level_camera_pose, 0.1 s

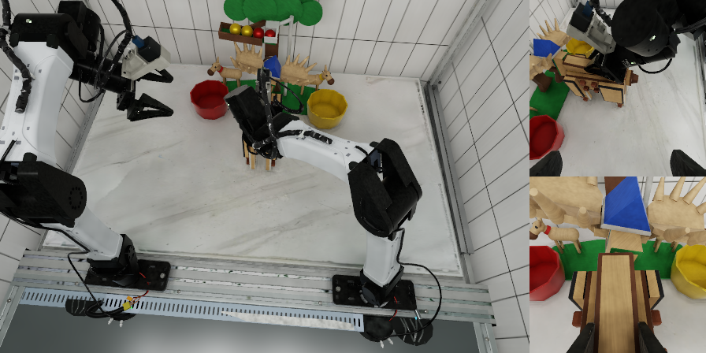R 1 654 568, 8 50 86, 100 0 -9, 31. L -199 506 469, 78 61 14, 12 6 -99, 84. Camera 847, 1 88 48, 100 -1 0
R500664392508550586600500491031 L450627367578561514512506401084

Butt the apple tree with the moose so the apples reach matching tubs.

R501664397509549587599500490000 L450626367578561514512506401084
